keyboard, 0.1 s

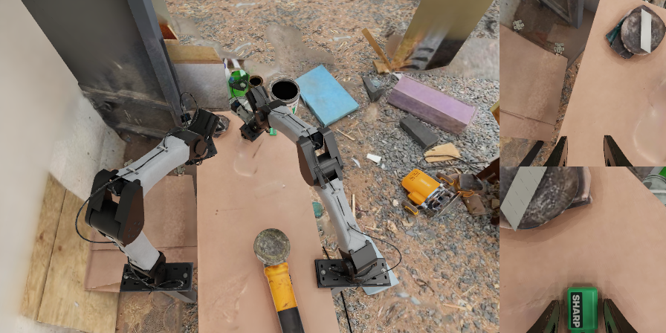R -31 952 681, -38 88 29, 63 1 78, 41. L -185 848 533, -14 87 47, 93 -6 38, 33. Camera 967, -2 87 49, 100 2 0

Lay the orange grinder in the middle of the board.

R> r9 s2
